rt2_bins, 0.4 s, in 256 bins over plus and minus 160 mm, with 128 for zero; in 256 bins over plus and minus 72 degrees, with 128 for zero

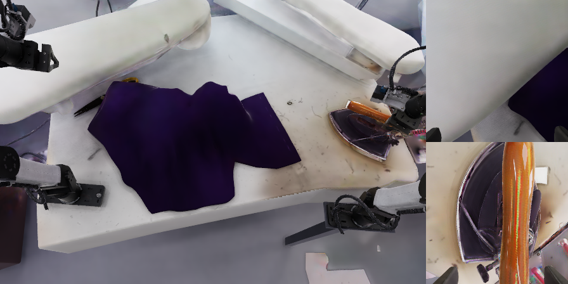R 281 -521 170, 26 10 -96, 88 -44 19, 71. L 281 500 320, 48 0 -88, -2 -100 -2, 94. Camera -187 -3 899, 42 2 -91, 8 -100 1

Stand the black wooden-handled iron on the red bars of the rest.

0 138 132 100 128 128 127 63 128 128 128 128 128 128 0
